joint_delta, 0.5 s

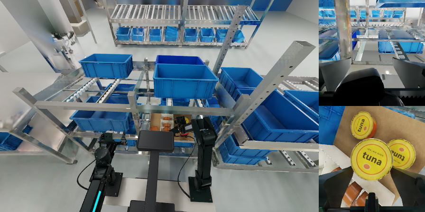R joints 14 119 54 8 13 -105, 427 -188 51, 56 -7 -83, -76 -45 -47, 68. L joints 0 3 0 -3 1 -1, 245 255 259, 100 -3 -9, 3 100 -1, 84. Camera -113 -30 951, 65 3 -76, 5 -100 0

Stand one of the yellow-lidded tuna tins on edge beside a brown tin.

R503496508578472714478
